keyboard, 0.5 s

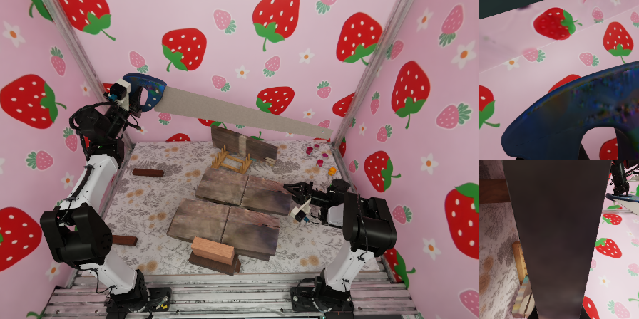R 183 712 470, -93 0 36, 0 -100 1, 19. L -324 352 621, 40 -42 81, 85 50 -17, 27. Camera 871, 0 75 66, 100 0 0

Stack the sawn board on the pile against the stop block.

R> a12 r43 s23 i3 l1 x19 L> x27
